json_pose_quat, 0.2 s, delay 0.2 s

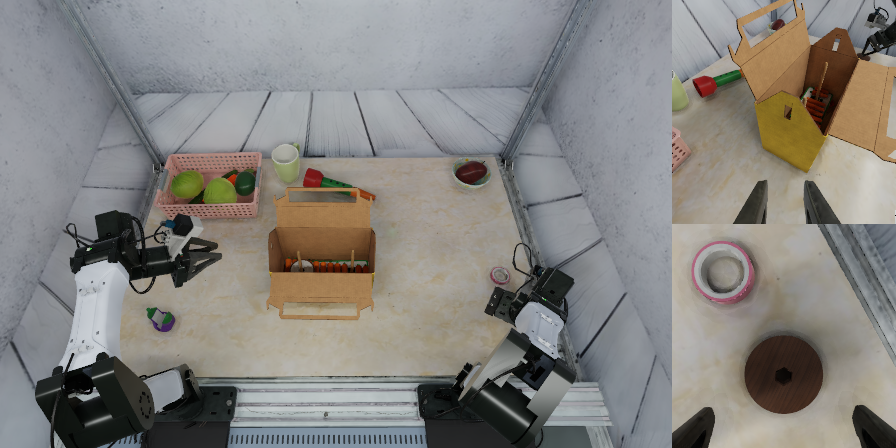R 197 -456 44, 38 -20 -90, -49 -87 -1, 91. L 259 232 247, 41 -80 -43, -88 -47 3, 26. Camera -140 -36 950, 55 1 -83, 0 -100 -2
{"right": {"position": [0.197, -0.456, 0.044], "rotation": [0.051, 0.944, -0.247, 0.213], "gripper": 0.091}, "left": {"position": [0.259, 0.232, 0.247], "rotation": [0.287, 0.728, -0.427, 0.453], "gripper": 0.026}}

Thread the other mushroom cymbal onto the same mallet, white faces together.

{"right": {"position": [0.211, -0.464, 0.027], "rotation": [0.064, 0.939, -0.252, 0.227], "gripper": 0.092}, "left": {"rotation": [0.287, 0.729, -0.427, 0.452]}}
